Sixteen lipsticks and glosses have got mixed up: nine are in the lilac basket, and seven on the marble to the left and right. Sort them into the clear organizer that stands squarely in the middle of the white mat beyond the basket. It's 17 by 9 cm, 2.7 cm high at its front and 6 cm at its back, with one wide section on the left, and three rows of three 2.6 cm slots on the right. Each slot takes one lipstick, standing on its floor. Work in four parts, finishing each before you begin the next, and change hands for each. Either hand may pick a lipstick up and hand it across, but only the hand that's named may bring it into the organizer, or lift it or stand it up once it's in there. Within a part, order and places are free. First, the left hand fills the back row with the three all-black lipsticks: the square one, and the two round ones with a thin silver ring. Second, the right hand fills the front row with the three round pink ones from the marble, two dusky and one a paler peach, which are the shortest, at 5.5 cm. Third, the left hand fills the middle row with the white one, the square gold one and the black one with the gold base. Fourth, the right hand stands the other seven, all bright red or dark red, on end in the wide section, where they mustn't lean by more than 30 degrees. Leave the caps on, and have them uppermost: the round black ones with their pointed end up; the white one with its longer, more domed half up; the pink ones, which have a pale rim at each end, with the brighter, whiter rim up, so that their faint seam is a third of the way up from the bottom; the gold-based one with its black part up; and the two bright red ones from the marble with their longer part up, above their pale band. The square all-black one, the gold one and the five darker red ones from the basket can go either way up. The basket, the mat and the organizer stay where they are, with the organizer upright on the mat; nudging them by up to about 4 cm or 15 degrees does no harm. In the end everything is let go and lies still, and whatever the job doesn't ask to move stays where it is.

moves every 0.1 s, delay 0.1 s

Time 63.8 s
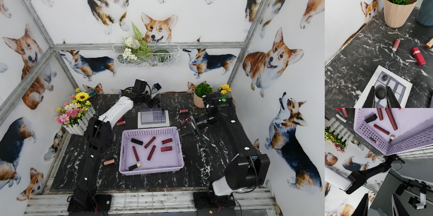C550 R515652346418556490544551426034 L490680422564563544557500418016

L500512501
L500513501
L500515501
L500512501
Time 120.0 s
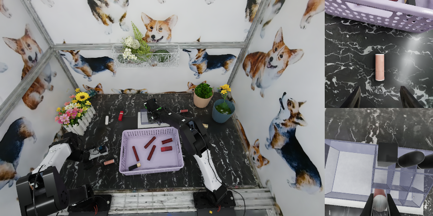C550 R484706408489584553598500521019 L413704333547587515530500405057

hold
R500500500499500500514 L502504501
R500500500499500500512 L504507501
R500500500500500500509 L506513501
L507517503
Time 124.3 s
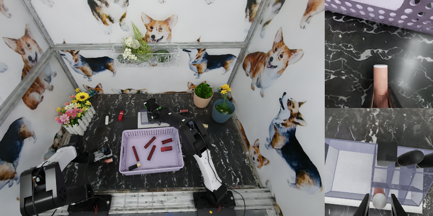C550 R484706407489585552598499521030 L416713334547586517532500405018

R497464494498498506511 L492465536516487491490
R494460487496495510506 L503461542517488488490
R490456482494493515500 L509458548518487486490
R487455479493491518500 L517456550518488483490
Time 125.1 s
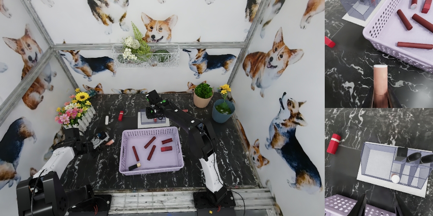C550 R478687400467583544593520531041 L421694354559564549555512418018

R487482475491492514500 L525465527512496482490
R486483472491492515500 L527464526512497480490
R489485476492494513500 L523468522511499484490
R487481473492493515500 L526465520511500482490
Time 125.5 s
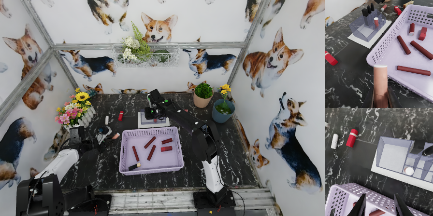C550 R475683395456582537588531535041 L428689359567551554559507420018

R483476472493492517500 L530462519512501480490
R486480478494494514500 L525470515510502485490
R484477477495493516500 L527470515510503484490
R481476475495492517500 L528469516510503484490
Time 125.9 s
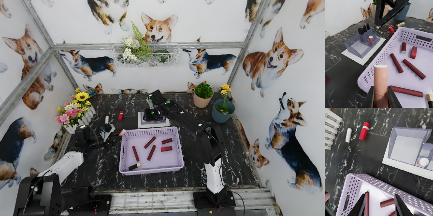C550 R472679387445579528582544537041 L439683362577535554558499418018

R484479477495493515500 L523474513509502487490
R484478480496493514500 L521478518509501491490
R485479483497494513500 L516481524510498495490
R488482484497494511500 L515486527509497497490
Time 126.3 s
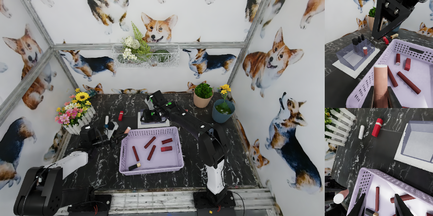C550 R469676382437574522576553538041 L446681363582525551554494416018

R489483485497495510500 L512486528509496499490
R491484488498496509500 L506481527511495500490
R492485489498496508500 L503481526511495500490
R493485490498496508500 L503484523510495500490
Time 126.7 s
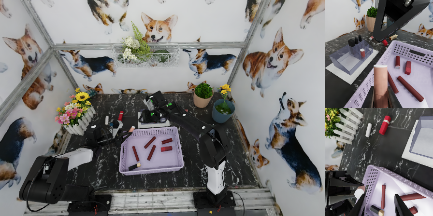C550 R467674379431571518571559539041 L451683366584524549552492415018

R493485490499496508500 L503488521509496500490
R493485490499496507500 L503489521509496500490
R494485490499497507500 L503488521510496500490
R493485491499497507500 L503487522510496500490
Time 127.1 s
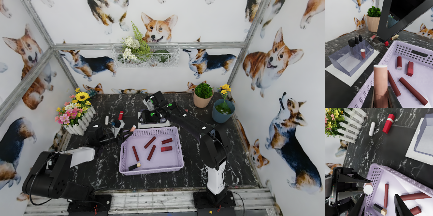C550 R466673378429569516569562539041 L453684368584524549552492415018

R494486492499497507500 L502485520510496500490
R495487493499497506500 L500483519510495500490
R496489494500497505500 L499482517510495500490
R497490494500498505500 L499482516509496500490
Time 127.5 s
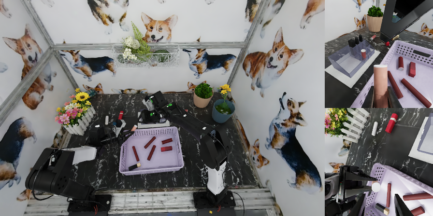C550 R465672377428567515567563539041 L454685370583524550553492415018

R497490495500498505500 L499483515509496500490
R497490495500498504500 L499483515509496500490
R497489496500498504500 L499486513508497500490
R498492497500498503500 L499491508505498500490
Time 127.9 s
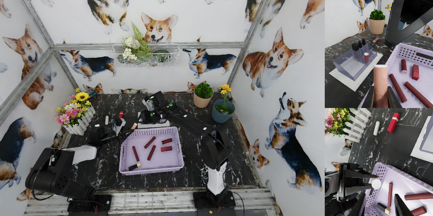C550 R465671376426566514565565539041 L454683372582522553554496416018

R498495499 L499496504
hold
hold
hold
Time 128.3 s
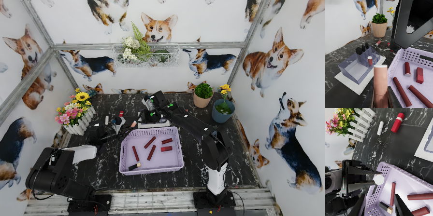C550 R464669375424564513563566540041 L453681373581520555556499417018

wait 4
R498502502
R496504502
R492507503
R488510504
R485514504
R485518505
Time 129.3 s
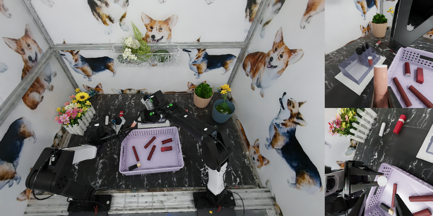C550 R463668375424563513562567541041 L453681374581520555556499417018

R490520505
R492518506
R492516506
R492515506
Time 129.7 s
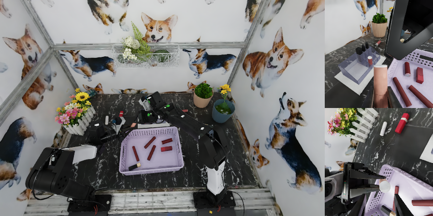C550 R460670376423563512561567542041 L453681373581520555556499417018

R492517505500501498500
R493517505
R493517505
R494517505
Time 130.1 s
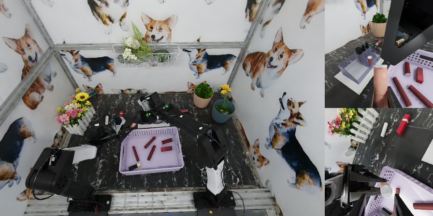C550 R458671376423562513561567542041 L453681373581520554556499417018

R495517504
R496516504
R496514504
R497514504
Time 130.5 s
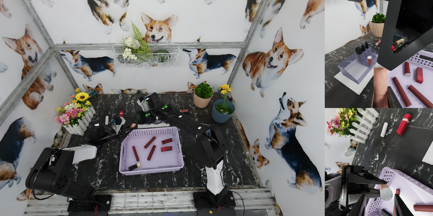C550 R457672376423562513561567542041 L453681373582520554556499417018

R497514504
R497514504
R498513503
R499508501
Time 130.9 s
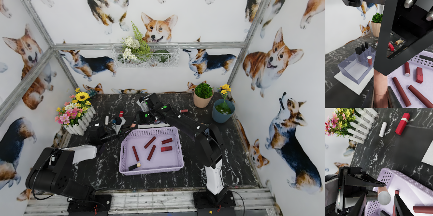C550 R456674377424563513562566541041 L454681373582520554556499417018

hold
hold
R500500500500499500469
R501500500500499500469
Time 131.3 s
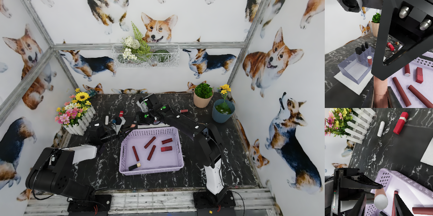C550 R456676377424564513563566541034 L454681373582520554556499417018

R501500499500499500484
R500499499500499500492
R500499499500499500492
R500499499500499500492
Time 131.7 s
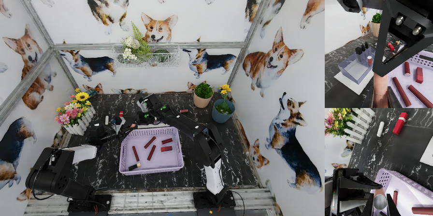C550 R456676377425564514563566541018 L453681373582520554556499417018

hold
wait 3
L500500500500500500518
L500500500500500500518
L500500500500500500514
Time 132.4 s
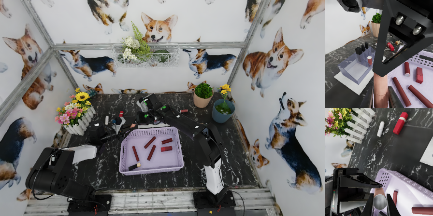C550 R456676377425564513563565541018 L454681373582520554555499417021

hold
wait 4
L497499499
L493497498
L488494494
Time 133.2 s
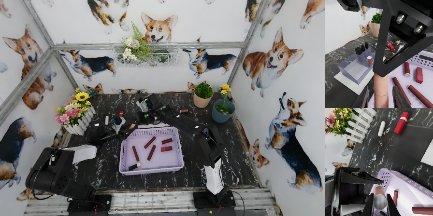C550 R456675377424564513563566542018 L454681373582520554555499417035

L483490490
L483489488
L487493487
R508503506502499497490 L493501488
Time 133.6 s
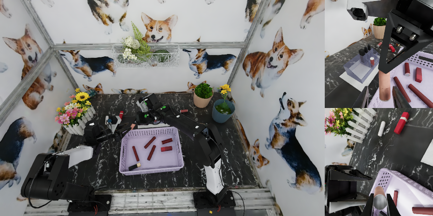C550 R456675377424564513563566542018 L449676372581518555556501417035

R514506513505498494490 L496507490497500501500
R523509522510496490490 L498508492497500500500
R531511530513494486490 L498507494
R537514533516493483490 L498505495
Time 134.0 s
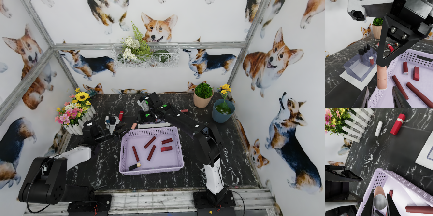C550 R459676380427567514564561546018 L448676371582519554555500417035

R539515532516492481490 L498504495
R531514523513492484490 L498503496
R530514522513491484490 L498502497
R532515524514491483490
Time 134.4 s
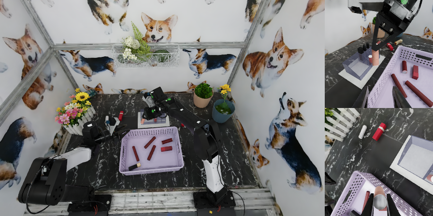C550 R469679390436574520569544557018 L448677370582519554555499417035

R528513522513492485490
R532513525514493484490
R533513527514492483490
R529511524513493485490
